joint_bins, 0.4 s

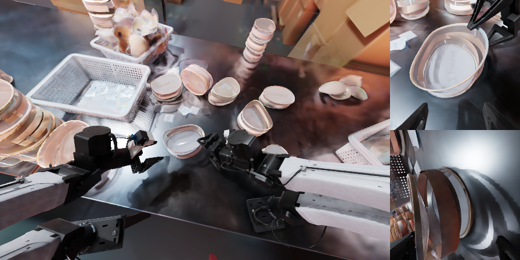R joints 42 77 17 20 -4 88, 231 -87 51, 52 57 -64, -45 -45 -77, 93. L joints -22 78 18 21 41 27, 232 97 76, 30 -82 -48, -94 -35 1, 66. Camera 59 10 530, 47 -12 -87, -12 -99 7

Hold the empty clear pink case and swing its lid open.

101 91 128 88 92 98 227 116 171 120 189 112 112 173
